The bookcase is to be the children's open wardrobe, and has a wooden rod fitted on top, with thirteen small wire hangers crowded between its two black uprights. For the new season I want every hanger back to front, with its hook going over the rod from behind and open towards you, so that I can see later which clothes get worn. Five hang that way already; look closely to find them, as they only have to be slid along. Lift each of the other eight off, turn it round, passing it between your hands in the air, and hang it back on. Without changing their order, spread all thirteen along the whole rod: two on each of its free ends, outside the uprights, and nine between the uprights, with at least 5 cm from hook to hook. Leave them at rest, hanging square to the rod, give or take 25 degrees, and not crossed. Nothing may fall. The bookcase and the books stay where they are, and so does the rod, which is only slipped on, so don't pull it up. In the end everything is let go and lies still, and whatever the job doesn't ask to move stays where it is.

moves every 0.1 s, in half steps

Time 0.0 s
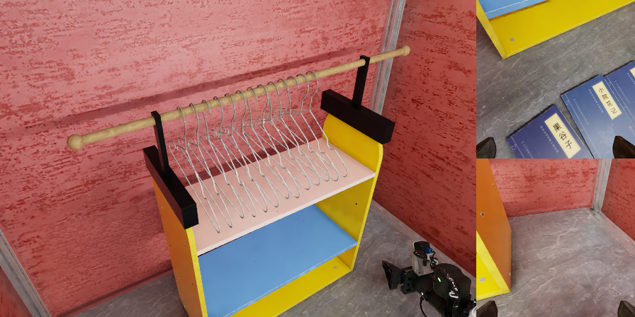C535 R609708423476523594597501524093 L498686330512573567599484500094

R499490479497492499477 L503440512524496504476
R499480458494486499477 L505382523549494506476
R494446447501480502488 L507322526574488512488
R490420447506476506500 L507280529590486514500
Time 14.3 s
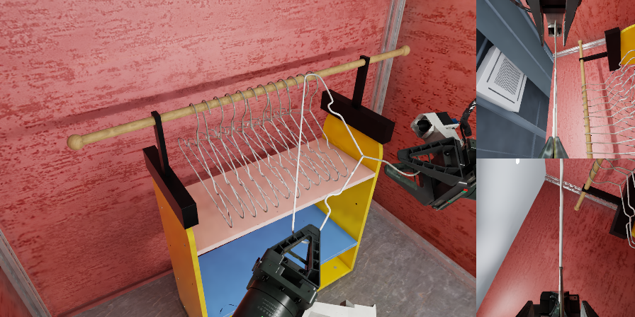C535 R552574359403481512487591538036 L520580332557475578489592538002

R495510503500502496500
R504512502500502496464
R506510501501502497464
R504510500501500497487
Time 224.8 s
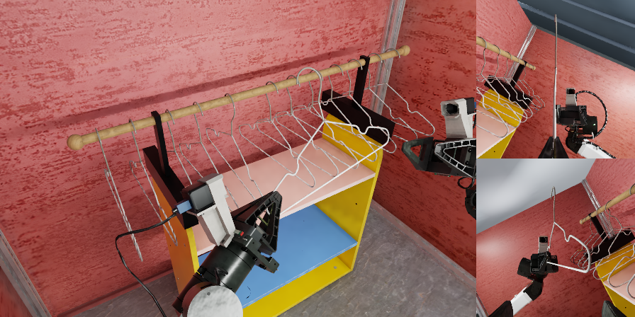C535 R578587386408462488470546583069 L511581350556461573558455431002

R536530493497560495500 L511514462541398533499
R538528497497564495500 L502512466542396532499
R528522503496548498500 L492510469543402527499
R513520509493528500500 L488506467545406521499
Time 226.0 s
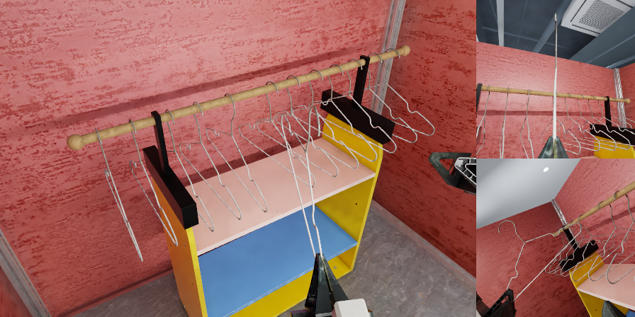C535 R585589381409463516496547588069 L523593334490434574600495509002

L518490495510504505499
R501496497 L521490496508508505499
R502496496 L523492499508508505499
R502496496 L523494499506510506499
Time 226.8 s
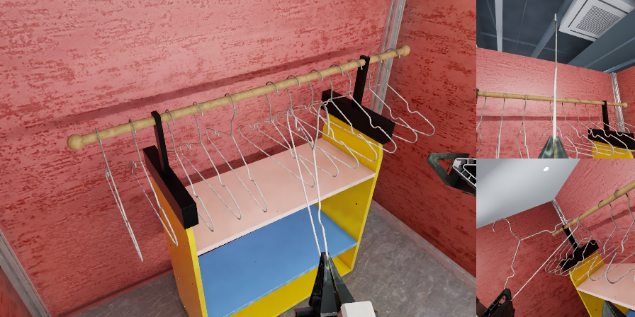C535 R585589381409462515495546589069 L525592333493431572600497507002

L504498500
hold
hold
hold
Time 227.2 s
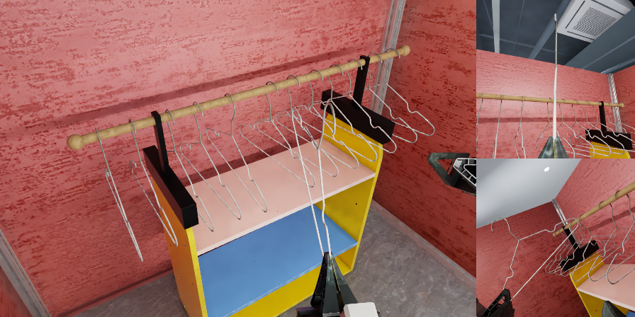C535 R585589380409462515495546589069 L526592333494430572600498506002

hold
L491514530486472493499
L484528560472446487499
L488540596462436482499
L485546610459432481499
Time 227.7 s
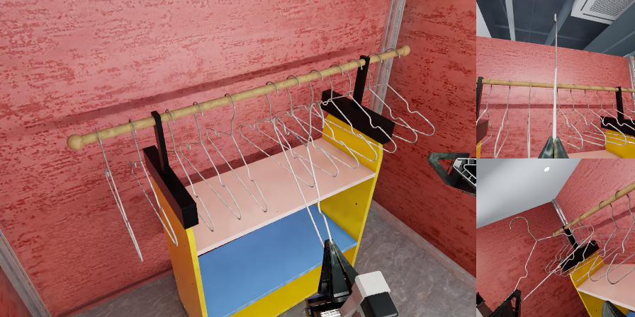C535 R585589380409462515495546589069 L529597345479441578597497524002

L484552620460444483499
L477538608470456479499
L471528602477470479499
L468534606476480482499
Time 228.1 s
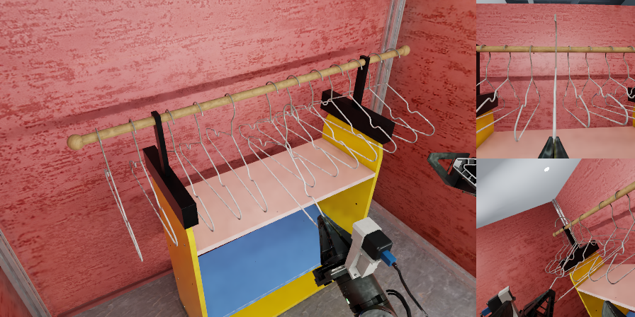C535 R585589380409462515495546589069 L530605365461456581590498543002

L460540600483490485499
L461542594487496487499
L459542584492500488499
L461534580497506492499
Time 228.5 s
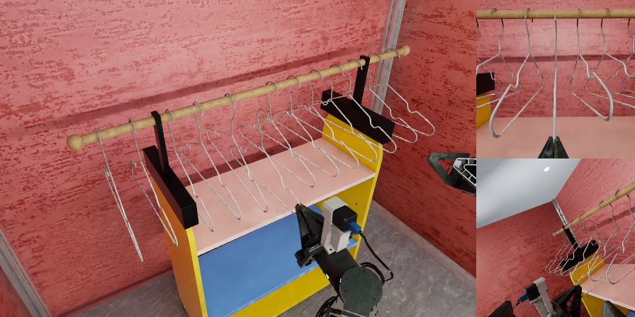C535 R585589380409462515495546589069 L523613380454465582588498548002

L459518581493506493499
L457504585489506490499
L462476574484504489499
L468464561481502489499
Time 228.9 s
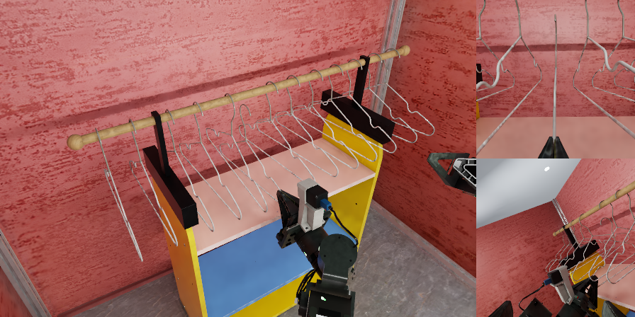C535 R585589380409462515495546589069 L515613393453471584588498548002

L482448538476500492499
L490444521473498496499
L497432502486498500499
L498424489499498503499
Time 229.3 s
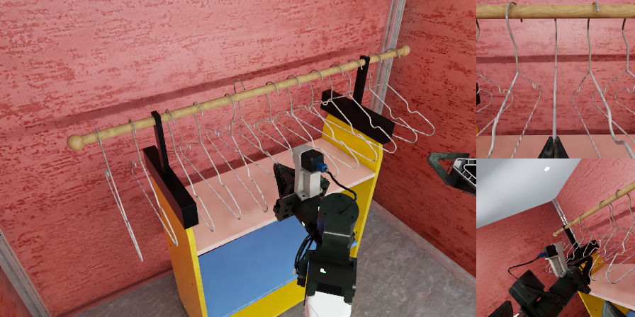C535 R585589380409462515495546589069 L514599395453476585588497548002

L503444482512498504499
L506458480522498505499
L507494486516498506499
L509514487510498505499
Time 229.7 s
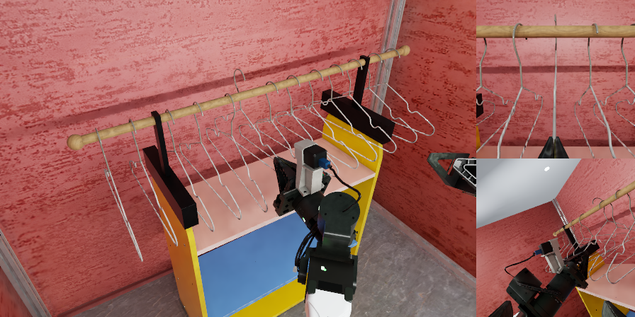C535 R585589380409462515495546589069 L515598395453471583587498549002

L507502481508500502499
L499474469512500500499
L494448461517500496499
L491446460517500496499
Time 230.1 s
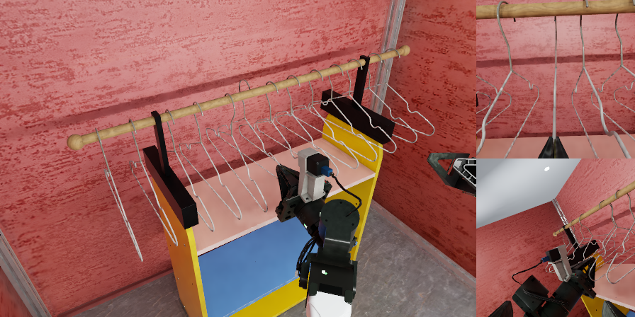C535 R585589380409462515495546589069 L516602396453472584587501549002

L493454464515500497499
L494458468513500499499
L497470459518498498499
L503488453519496497499
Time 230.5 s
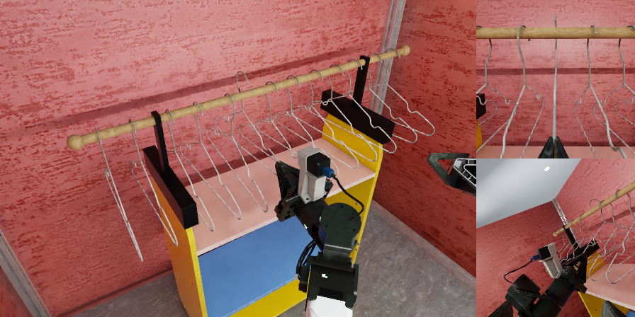C535 R585589380409462515495546589069 L515597391453467582587497549002

L509514463514496500499
L507528474510496501499
L501532487507496500499
L497532492
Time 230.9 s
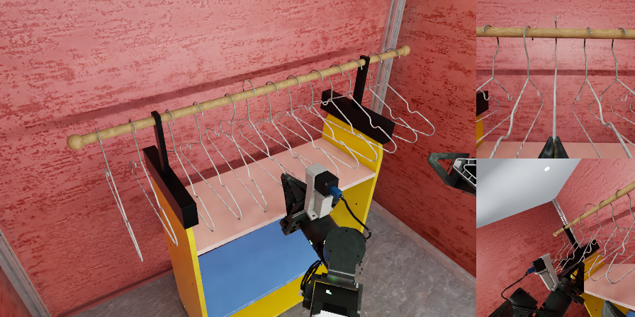C535 R585589380409462515495546589069 L517601388454462580588496548002

L497522499500498500499
L499516506496498500499
L498510504
L498508504
L498508504
L498508504
L498508504
L498508504
L498508504
L498508504
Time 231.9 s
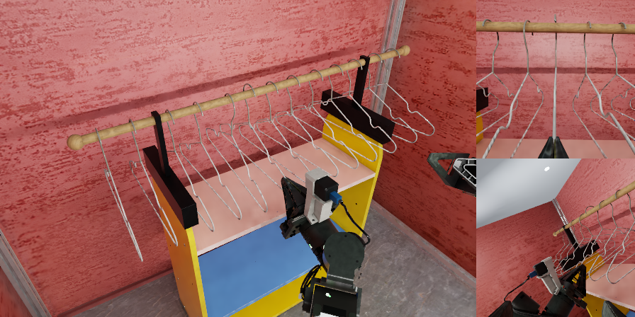C535 R585589380409462515495546589069 L517603388454462580588496548002

L499508503
L499506503
L498504501
hold
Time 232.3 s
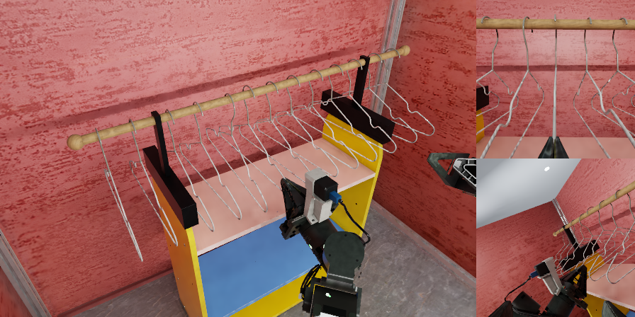C535 R585589380409462515495546589069 L517604388454463581587497549002

hold
hold
hold
hold
L500500500500500500529
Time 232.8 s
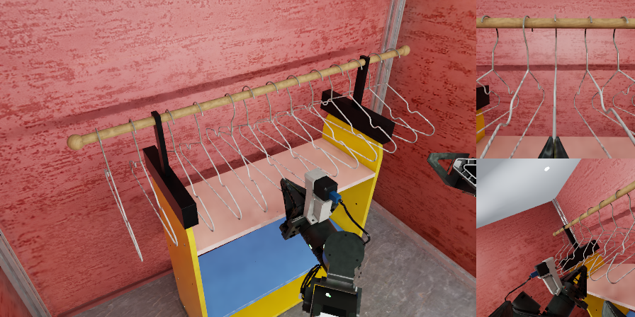C535 R585589380409462515495546589069 L517604388454463581587497549007

L500500500500500500529
L500500500500500500519
hold
hold
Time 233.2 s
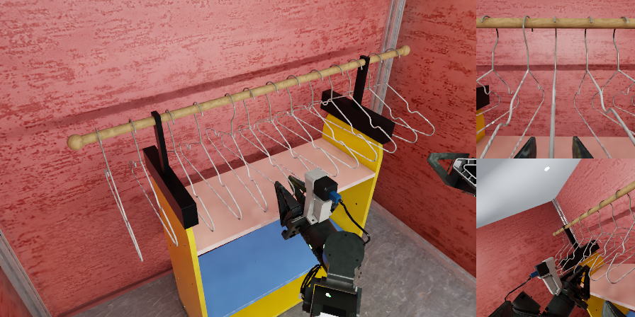C535 R585589380409462515495546589069 L517604388454463581587497549030

hold
R477520512506526494461 L513502461503498498500
R454542528512552490461 L526506419505496497500
R432548527522570486480 L533512400504506495500
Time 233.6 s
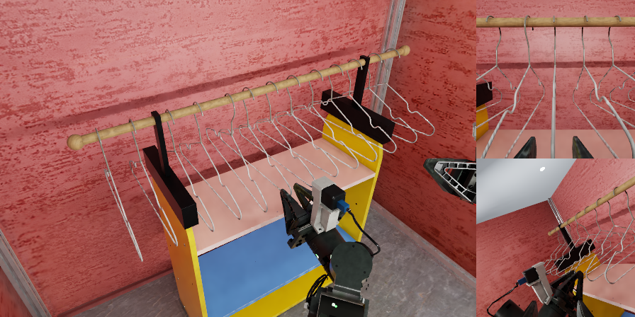C535 R578591379409463520502544590031 L521606382455464582588498548030

R432546534528582484500 L529508401505514490500
R429546541529588486500 L505508423499540479500
R427546542527590490500 L496518446490564470500
R427538535526592493500 L489516443484588460540
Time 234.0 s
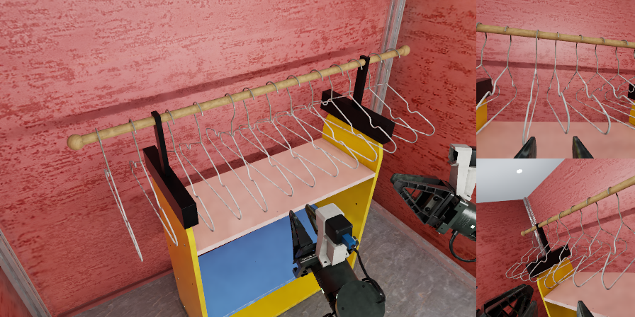C535 R562598376415465540530531590031 L520602365467465588594488531039

R435522525529592498500 L490514437480604454540
R444504512533596503500 L498508435481604455521
R449494502531598508500 L505502437484600460500
R444502498530594507500 L514502451486594466500
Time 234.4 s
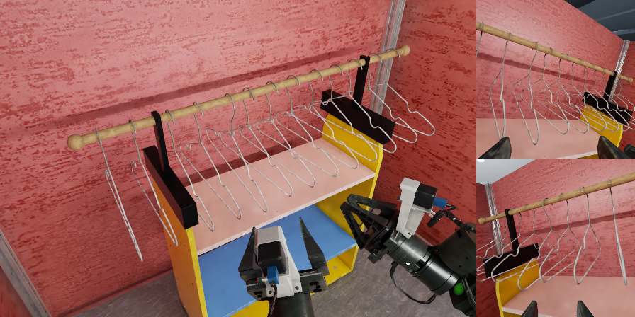C535 R542607373432463563563514577031 L509595349497466594595469492070

R444504494528590506500 L513492454489590469500
R449498495527580504500 L513476446493588471500
R452496493525570505500 L510460434499588472500
R449492495521552503500 L507454426501580476500
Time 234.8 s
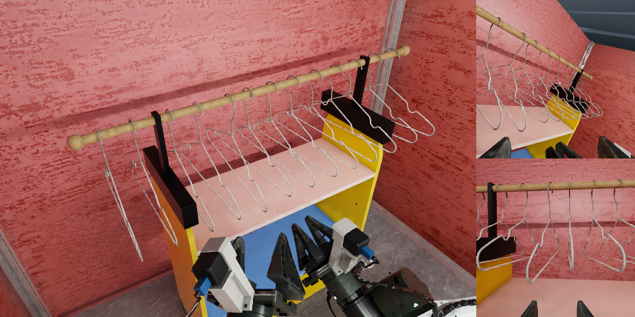C535 R523615370453456577586499552031 L503592341522467592582454464070

R440494496517540501500 L503452420501574480500
R453494501508522502500 L495468448501552487500
R467498504501510502500 L483486480499530491500
R489496502 L489502502497518492500
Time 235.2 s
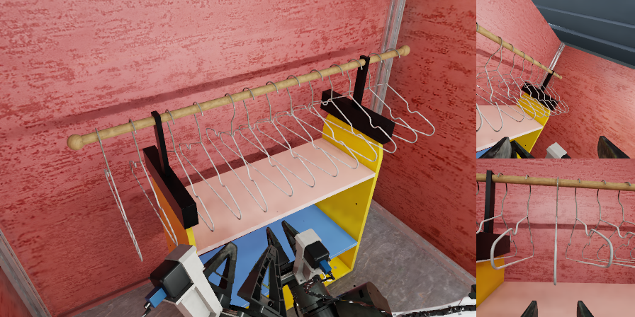C535 R513616370462453580591496541031 L500586332538462585569451447070

R500490500 L489508509496510493500
R499494498 L488508510497506495500
L484512515496502493500
R496498498 L480514517496500493500
